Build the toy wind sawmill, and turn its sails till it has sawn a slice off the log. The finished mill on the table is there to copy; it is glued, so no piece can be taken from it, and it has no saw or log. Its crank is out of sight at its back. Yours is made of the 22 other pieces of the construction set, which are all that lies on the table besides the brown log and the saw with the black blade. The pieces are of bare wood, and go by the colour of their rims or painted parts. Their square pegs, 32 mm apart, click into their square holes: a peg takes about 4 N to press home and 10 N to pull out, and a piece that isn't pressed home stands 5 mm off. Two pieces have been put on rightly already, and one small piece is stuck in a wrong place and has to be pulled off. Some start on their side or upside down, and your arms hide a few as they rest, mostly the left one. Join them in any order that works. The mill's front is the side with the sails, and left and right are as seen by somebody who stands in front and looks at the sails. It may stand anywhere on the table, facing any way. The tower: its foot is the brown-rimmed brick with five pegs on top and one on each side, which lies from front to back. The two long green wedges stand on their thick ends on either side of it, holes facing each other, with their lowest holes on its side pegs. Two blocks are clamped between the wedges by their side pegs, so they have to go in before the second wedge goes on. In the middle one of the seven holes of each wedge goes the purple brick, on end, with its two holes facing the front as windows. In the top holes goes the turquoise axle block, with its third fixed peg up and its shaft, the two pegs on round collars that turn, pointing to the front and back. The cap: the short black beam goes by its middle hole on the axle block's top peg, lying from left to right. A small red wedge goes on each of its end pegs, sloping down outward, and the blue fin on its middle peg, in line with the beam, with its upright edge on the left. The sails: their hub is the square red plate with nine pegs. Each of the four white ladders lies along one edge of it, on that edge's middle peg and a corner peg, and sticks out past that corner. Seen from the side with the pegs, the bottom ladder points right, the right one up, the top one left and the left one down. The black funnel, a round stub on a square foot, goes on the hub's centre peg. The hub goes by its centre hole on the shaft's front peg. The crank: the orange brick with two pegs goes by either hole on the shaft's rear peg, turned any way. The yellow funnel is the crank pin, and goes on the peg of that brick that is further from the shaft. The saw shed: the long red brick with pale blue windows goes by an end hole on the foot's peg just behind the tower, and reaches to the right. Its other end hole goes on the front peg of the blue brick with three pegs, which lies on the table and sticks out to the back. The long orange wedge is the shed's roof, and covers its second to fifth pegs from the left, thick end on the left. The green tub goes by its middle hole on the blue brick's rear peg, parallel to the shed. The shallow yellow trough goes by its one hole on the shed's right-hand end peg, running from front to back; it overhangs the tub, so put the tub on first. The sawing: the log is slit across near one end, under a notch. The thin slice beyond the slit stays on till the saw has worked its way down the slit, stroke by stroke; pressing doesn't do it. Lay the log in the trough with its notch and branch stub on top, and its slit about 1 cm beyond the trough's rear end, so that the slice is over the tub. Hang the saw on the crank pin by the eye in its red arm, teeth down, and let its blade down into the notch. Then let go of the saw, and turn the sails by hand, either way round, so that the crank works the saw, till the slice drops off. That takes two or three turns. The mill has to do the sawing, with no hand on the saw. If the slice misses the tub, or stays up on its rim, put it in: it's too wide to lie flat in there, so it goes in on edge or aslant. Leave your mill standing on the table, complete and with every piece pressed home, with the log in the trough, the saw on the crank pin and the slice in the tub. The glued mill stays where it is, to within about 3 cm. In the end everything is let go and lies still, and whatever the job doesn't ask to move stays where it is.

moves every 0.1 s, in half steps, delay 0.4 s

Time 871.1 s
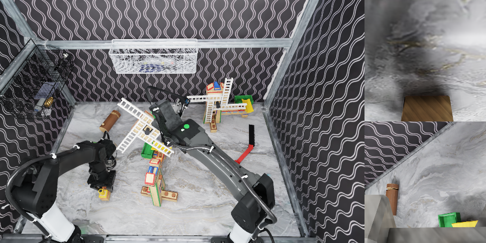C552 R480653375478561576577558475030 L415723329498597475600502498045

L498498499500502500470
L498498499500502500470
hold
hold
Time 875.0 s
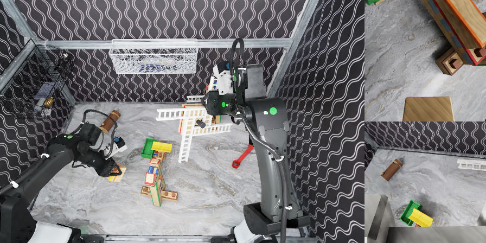C552 R515617363451556566587532538030 L435691337552585503561466428031

R437530458542440507490 L541438503544544458490
R451512468535452507490 L532448504536532466490
R452510464535454509490 L529456500532532467490
R455514461537454510490 L528462495532532465490
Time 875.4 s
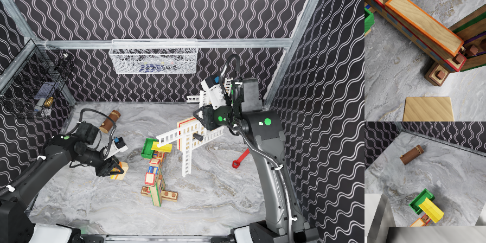C552 R508625356436552556575527561030 L439686337564577504541470414031

R459524458530458510490 L527466493527528468490
R461528452530458510490 L525472490526528465490
R462528450534458511490 L526474488524528463490
R464532447532460511490 L525476490522528464490
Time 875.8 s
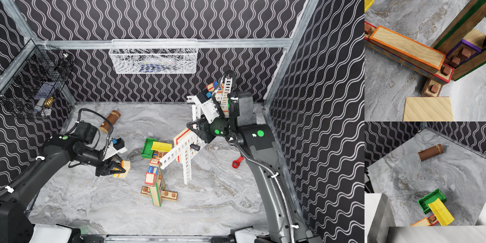C552 R503633350425545548561519577030 L442682336573568502523477405031

R467534444532460513490 L525478490522526463490
R467534444532460513490 L525480490521524460490
R470538442532460513490 L522480487519524460490
R470538440530460512490 L522478489522522456490
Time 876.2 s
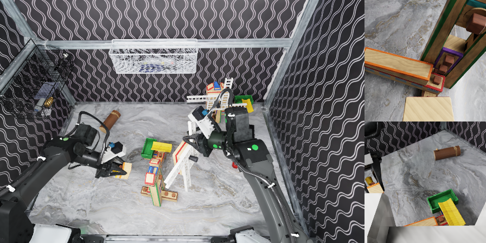C552 R500643343418540540548512587030 L444681334580560497509483402031

R474532443530462512490 L521474491522520456490
R477526448525466513490 L519474491522518458490
R481506462520474511490 L515472498518512465490
R471494476516480510490 L515474498518510465490
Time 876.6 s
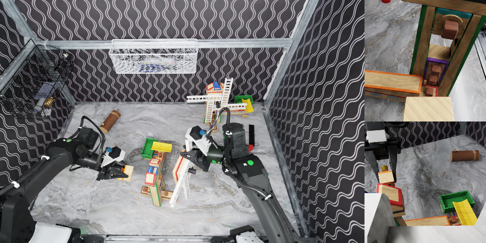C552 R498653336412535533537504593030 L446681331586551492497489401031

R463486484512484509490 L516474496516508465490
R458490487509486506490 L515476498515506467490
R473494493503490505490 L520476501512504472490
R485498500 L524476502511504476490
